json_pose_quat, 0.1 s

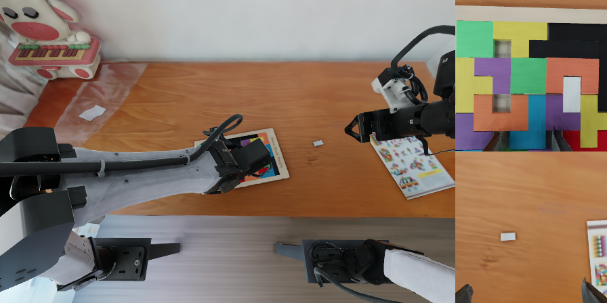R 310 -343 151, 44 9 -89, 19 -98 -1, 92. L 247 21 18, 42 8 -90, 21 -98 2, 40. Camera 53 -1 558, 42 1 -91, 1 -100 0
{"right": {"position": [0.310, -0.343, 0.151], "rotation": [0.027, -0.968, -0.090, -0.232], "gripper": 0.092}, "left": {"position": [0.247, 0.021, 0.018], "rotation": [0.015, -0.970, -0.107, -0.219], "gripper": 0.040}}

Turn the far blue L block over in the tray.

{"right": {"gripper": 0.091}, "left": {"position": [0.247, 0.019, 0.019], "rotation": [0.016, -0.971, -0.104, -0.216], "gripper": 0.039}}
